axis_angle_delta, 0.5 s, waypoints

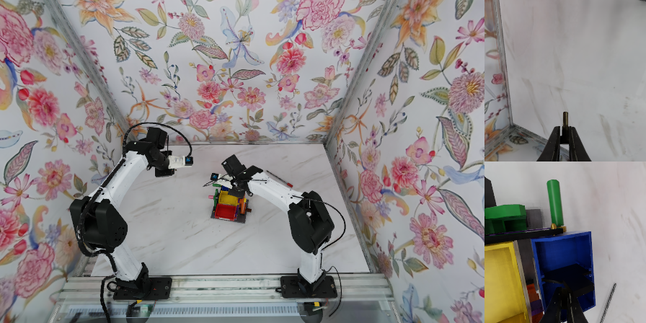R 369 -36 132, 44 17 -88, 88 -27 39, 7. L 419 238 200, 39 -7 -92, -92 -10 -39, 11. Camera -120 -61 901, 64 0 -77, -1 -100 0

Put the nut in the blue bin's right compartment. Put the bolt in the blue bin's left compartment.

right position: -0.1 0.1 0.0; rotation: 0.10 0.06 0.99 0.4; gripper: 2.2
left gripper: 0.0
